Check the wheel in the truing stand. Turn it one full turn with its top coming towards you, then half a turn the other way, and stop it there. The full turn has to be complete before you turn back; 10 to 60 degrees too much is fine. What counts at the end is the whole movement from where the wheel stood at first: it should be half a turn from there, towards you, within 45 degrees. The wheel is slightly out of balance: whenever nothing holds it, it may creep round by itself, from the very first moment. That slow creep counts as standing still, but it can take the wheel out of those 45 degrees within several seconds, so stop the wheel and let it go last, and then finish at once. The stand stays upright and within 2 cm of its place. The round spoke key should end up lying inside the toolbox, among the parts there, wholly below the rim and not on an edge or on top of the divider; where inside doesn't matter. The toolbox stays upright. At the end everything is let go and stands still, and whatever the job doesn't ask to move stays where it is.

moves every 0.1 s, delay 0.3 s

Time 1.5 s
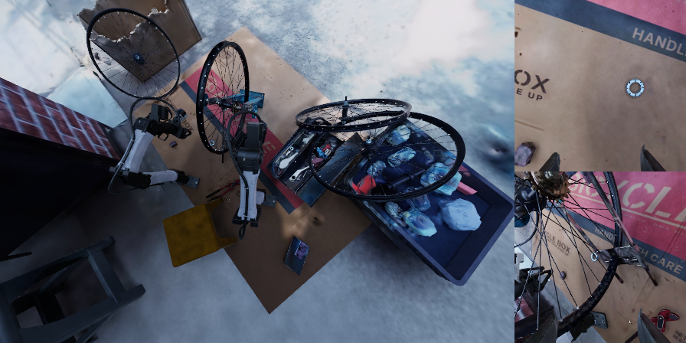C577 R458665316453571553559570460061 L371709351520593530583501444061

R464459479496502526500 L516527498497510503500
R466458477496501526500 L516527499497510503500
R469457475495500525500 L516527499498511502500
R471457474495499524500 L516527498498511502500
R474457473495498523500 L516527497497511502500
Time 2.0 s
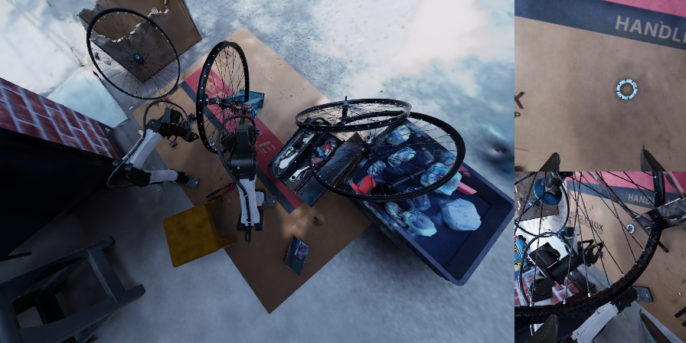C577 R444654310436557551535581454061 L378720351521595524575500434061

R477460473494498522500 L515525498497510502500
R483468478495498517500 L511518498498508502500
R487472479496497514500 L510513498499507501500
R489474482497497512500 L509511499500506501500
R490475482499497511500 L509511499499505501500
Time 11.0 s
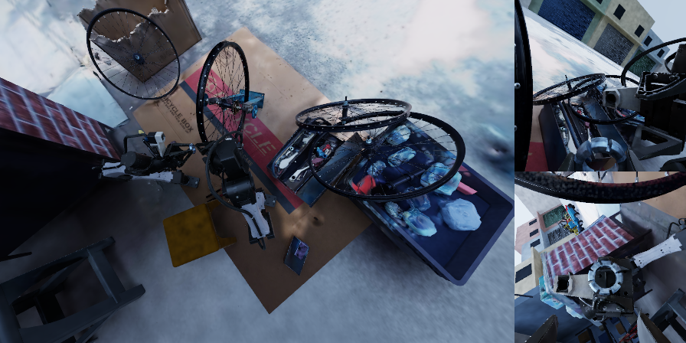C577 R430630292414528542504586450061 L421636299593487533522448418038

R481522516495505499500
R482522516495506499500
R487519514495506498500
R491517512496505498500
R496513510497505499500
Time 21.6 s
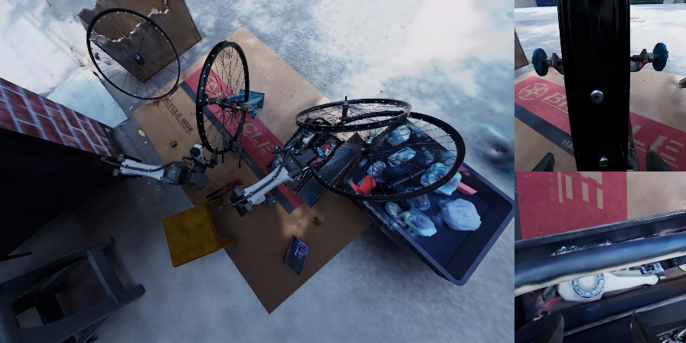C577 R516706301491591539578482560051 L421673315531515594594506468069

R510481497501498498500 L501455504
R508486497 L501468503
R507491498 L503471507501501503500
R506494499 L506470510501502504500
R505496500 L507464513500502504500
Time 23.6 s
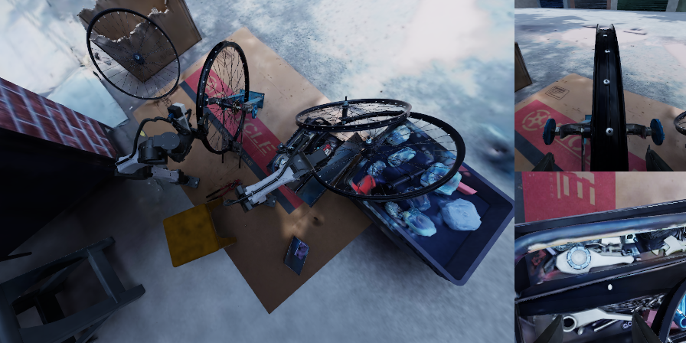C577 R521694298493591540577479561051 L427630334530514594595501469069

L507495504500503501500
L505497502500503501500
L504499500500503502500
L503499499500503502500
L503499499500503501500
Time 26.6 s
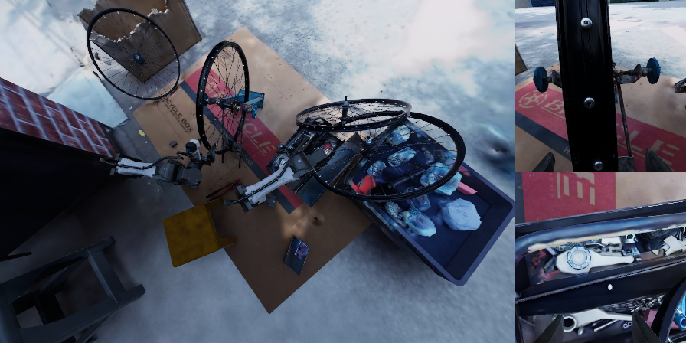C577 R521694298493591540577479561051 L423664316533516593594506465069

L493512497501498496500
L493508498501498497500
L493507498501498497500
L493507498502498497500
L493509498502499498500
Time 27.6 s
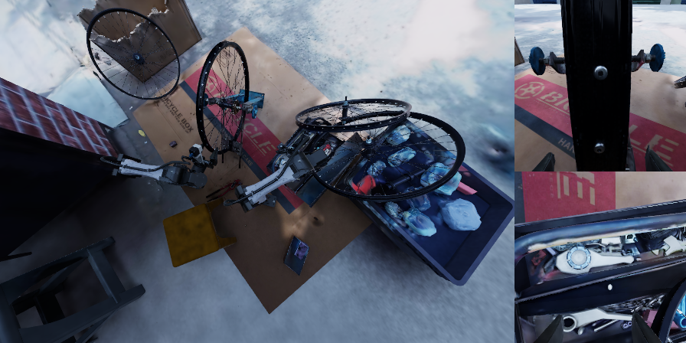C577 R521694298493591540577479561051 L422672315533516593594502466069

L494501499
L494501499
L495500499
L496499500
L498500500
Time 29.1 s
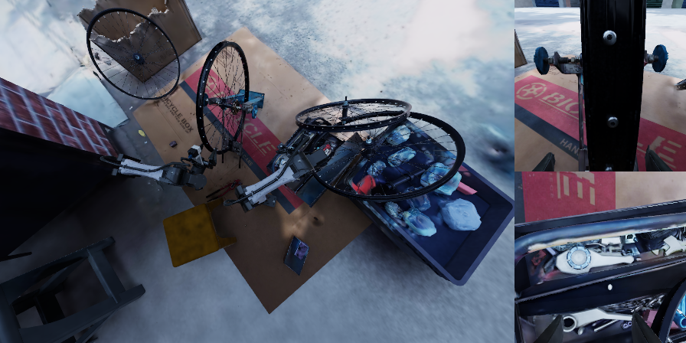C577 R521694298493591540577479561051 L421673314533514594594502467069

hold
hold
hold
hold
hold
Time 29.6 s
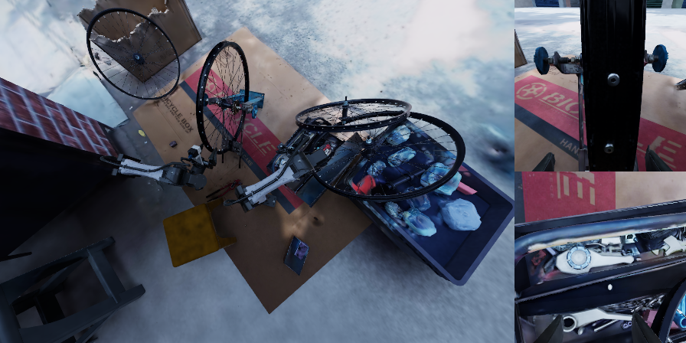C577 R521694298493591540577479561051 L421673314533514594594502467069

hold
hold
hold
hold
hold
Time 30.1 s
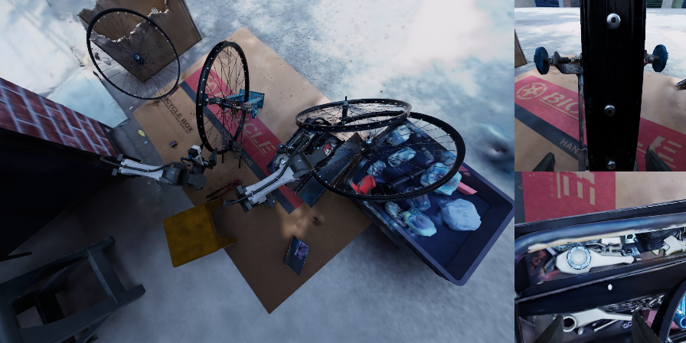C577 R521694298493591540577479561051 L421673314533514594594502467069

hold
hold
hold
hold
hold
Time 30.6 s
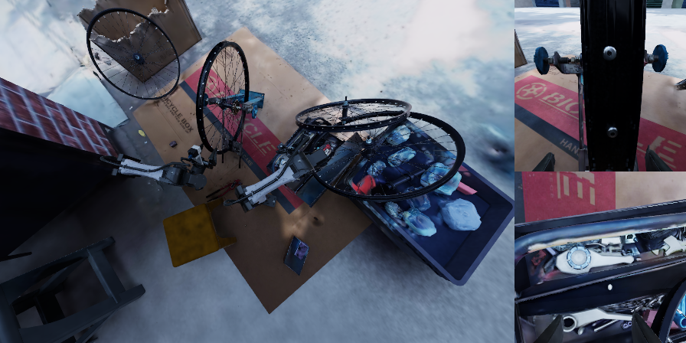C577 R521694298493591540577479561051 L421673314533514594594502467069

hold
hold
hold
hold
hold
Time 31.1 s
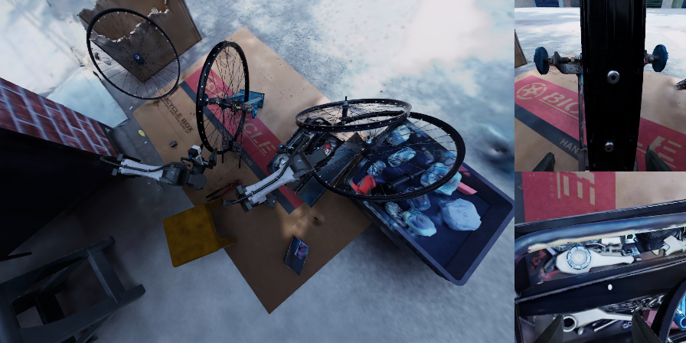C577 R521694298493591540577479561051 L421673314533514594594502467069

hold
hold
hold
hold
hold
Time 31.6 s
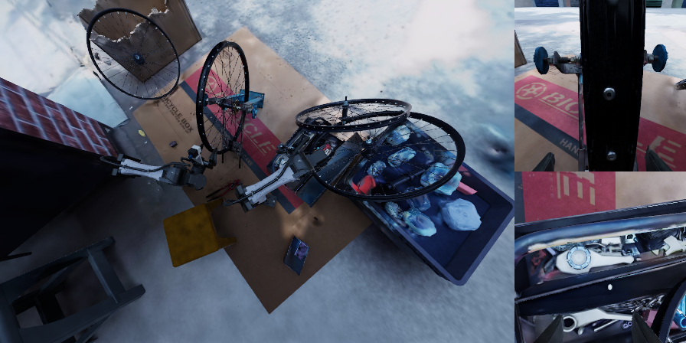C577 R521694298493591540577479561051 L421673314533514594594502467069

hold
L500502500500500500460
L500505500500500500460
L500497500500500500473
L497485502502498500491
L497465506502497499494
L498449508503497498494
L500433515504497498494
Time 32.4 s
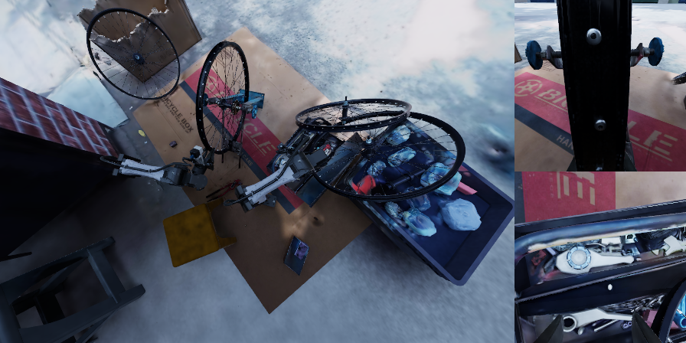C577 R521694298493591540577479561051 L422675314535516592593502465027

L502426520505497501504
L505425526504497502500
L507428530504498502500
L509435535503499502540
L510438538502500502540
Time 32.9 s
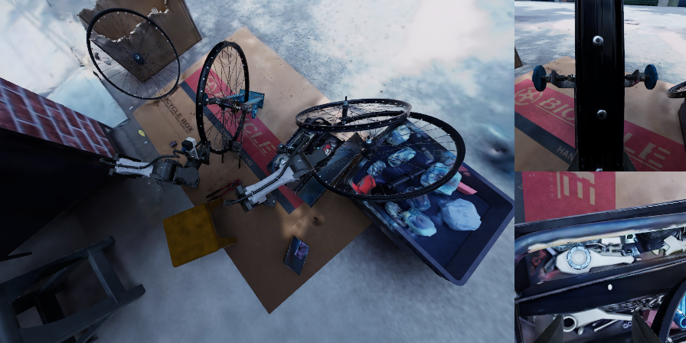C577 R521694298493591540577479561051 L424651320533515593594500466027

L511451535501502503525
L513465529501503504500
L512479520501504504500
L509485514501503502500
L505489508
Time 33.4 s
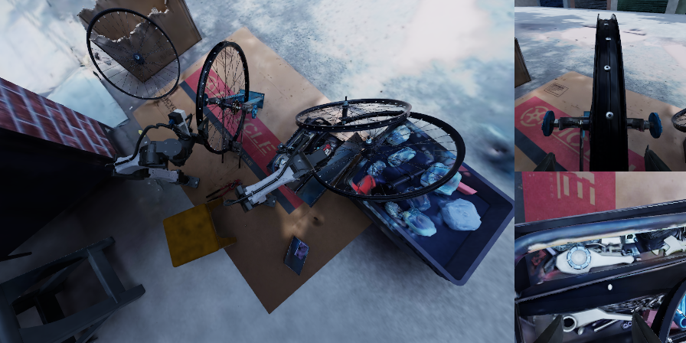C577 R521694298493591540577479561051 L427632333530514594595500469069

L502491506
L500492504
L500493504
L499492504
L499492504
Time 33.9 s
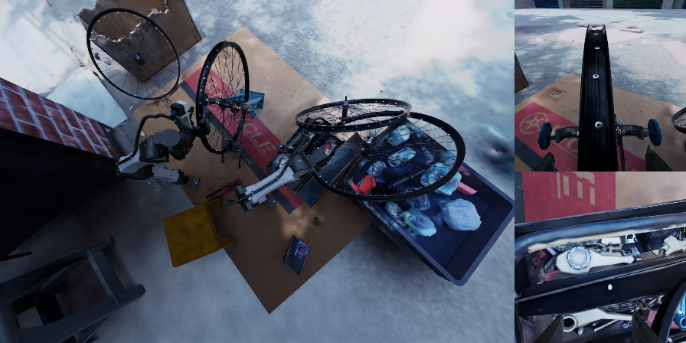C577 R521694298493591540577479561051 L429630335533515593594503467069

L499494503
L500497502
L500498501
L501499501
L500499500
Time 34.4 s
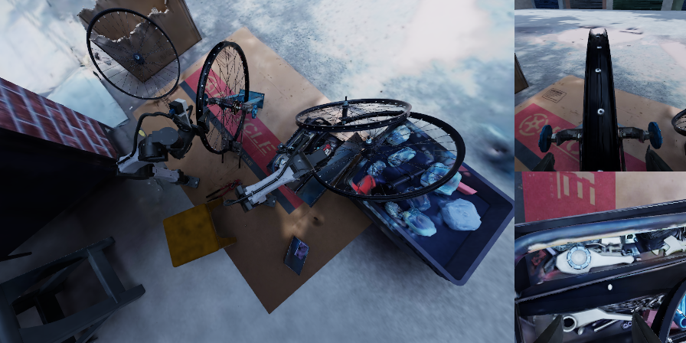C577 R521694298493591540577479561051 L429628336533514593594502467069

hold
hold
hold
hold
hold
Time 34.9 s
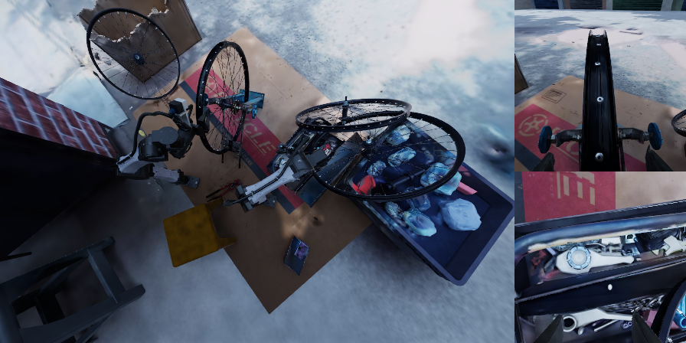C577 R521694298493591540577479561051 L429628336533514593594502467069

hold
hold
hold
hold
hold
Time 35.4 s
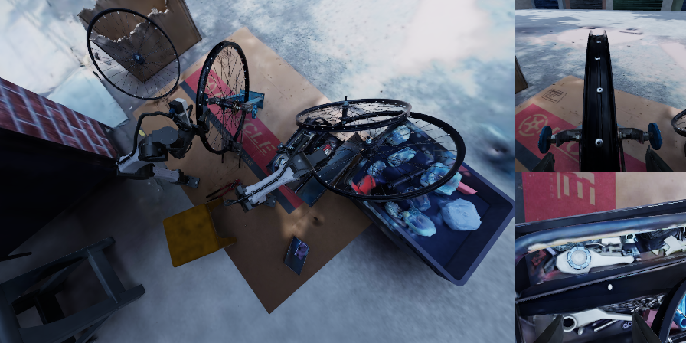C577 R521694298493591540577479561051 L429628336533514593594502467069

hold
hold
hold
hold
hold
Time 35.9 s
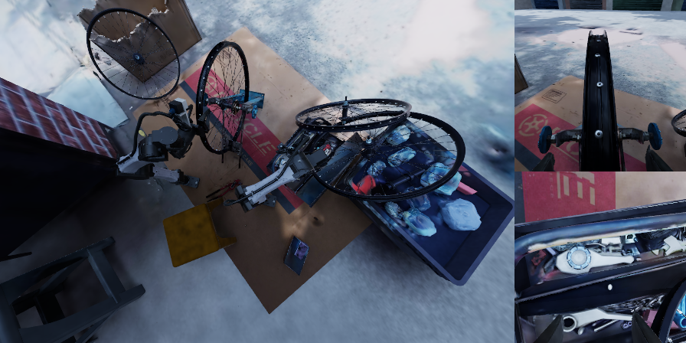C577 R521694298493591540577479561051 L429628336533514593594502467069

hold
hold
hold
hold
hold
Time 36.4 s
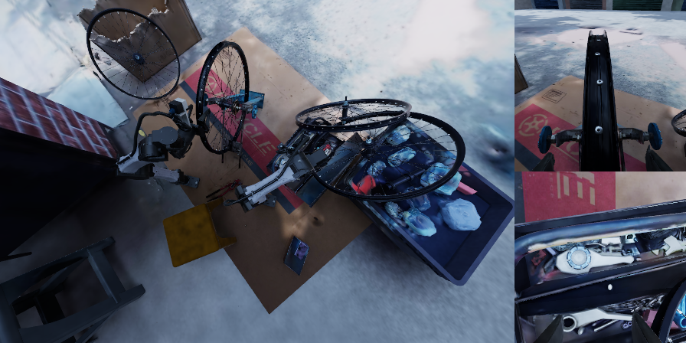C577 R521694298493591540577479561051 L429628336533514593594502467069

hold
L500499501500500501460
L501498503500500501460
L501497503500500500472
L501498503500500501491
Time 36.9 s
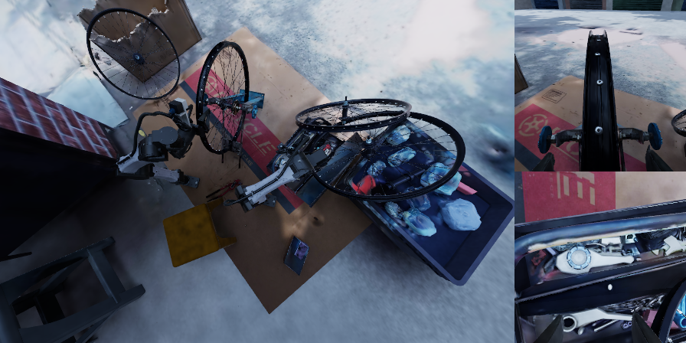C577 R521694298493591540577479561051 L429628336533514593594502467049

L501500503500500501494
L501500503500500502494
L501500503500500502494
L501499503500500502504
L500499502500500502540
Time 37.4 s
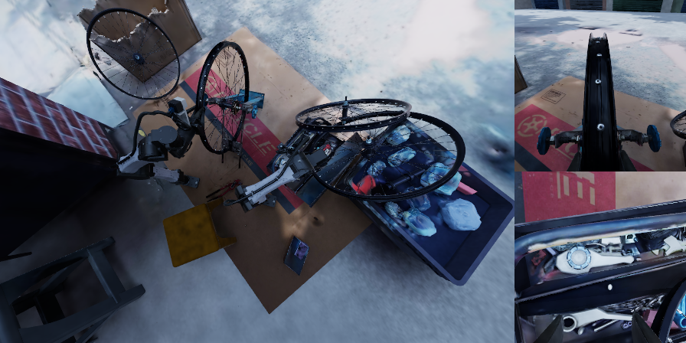C577 R521694298493591540577479561051 L429627337533513594594501467027

L500499501500500502540
L499493499501500500525
L499485497503500499500
L497473495506500498500
L497464492508500498500
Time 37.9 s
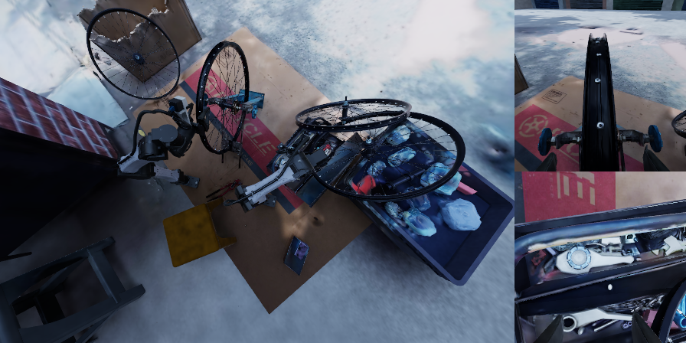C577 R521694298493591540577479561051 L430627337533514594594502467068

L496464492508500499500
L497468491508500500500
L499482494505500502500
L501493495503500503500
L502499496
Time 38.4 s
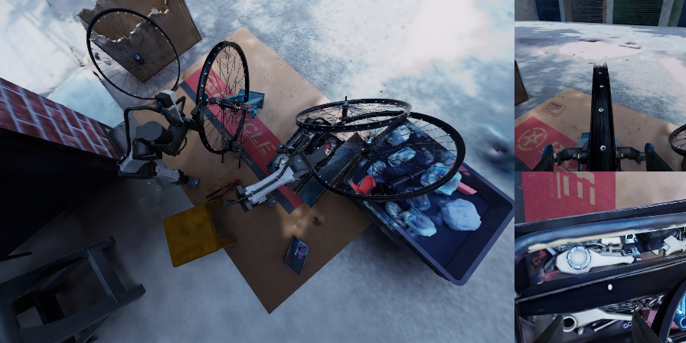C577 R521694298493591540577479561051 L428613336533503594594499467069

L502501496
L503501496
L503501496
L502501497
L501501498
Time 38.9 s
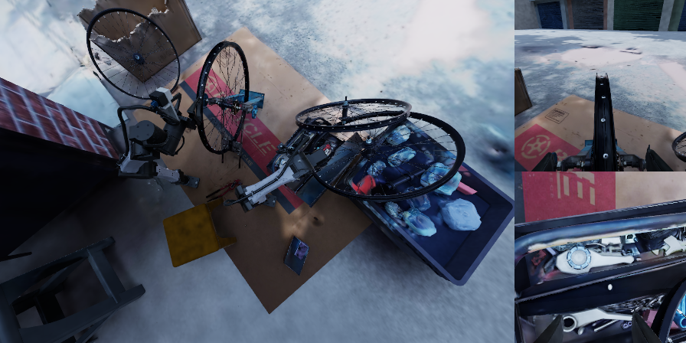C577 R521694298493591540577479561051 L428611336532502595595502468069

L501501499
L501502500
L501502500
L501502500
hold
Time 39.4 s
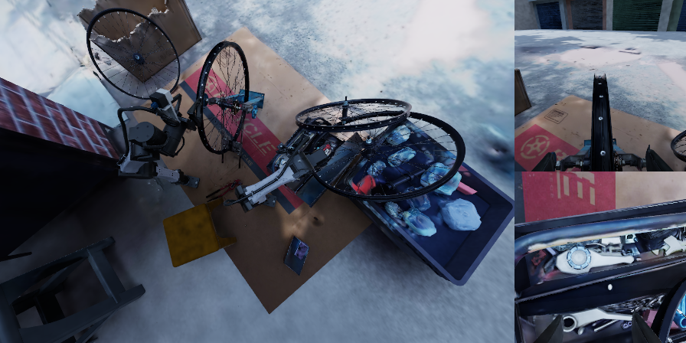C577 R521694298493591540577479561051 L428611335533501594594502467069

hold
hold
hold
hold
hold
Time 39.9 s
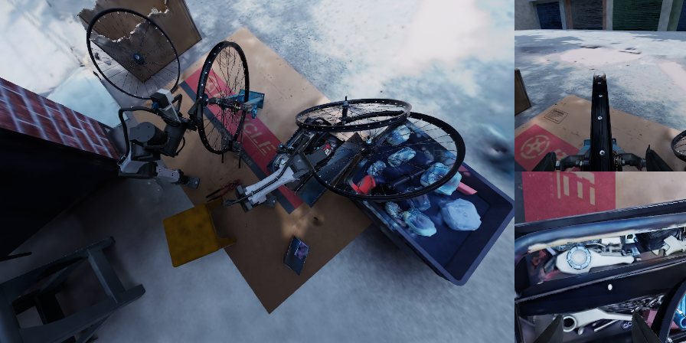C577 R521694298493591540577479561051 L428611335533502594594502467069

hold
hold
hold
hold
hold
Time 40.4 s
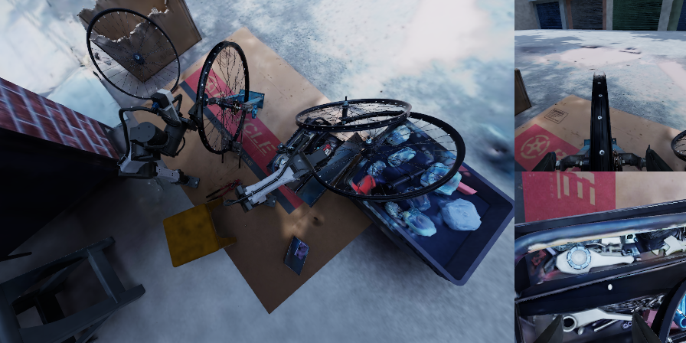C577 R521694298493591540577479561051 L428611335533502594594502467069

hold
hold
hold
hold
hold
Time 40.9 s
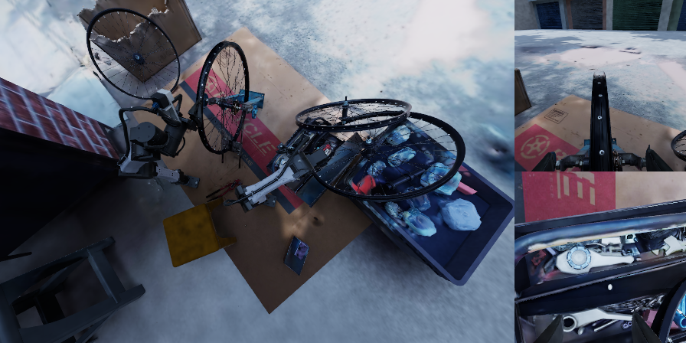C577 R521694298493591540577479561051 L428611335533502594594502467069

done
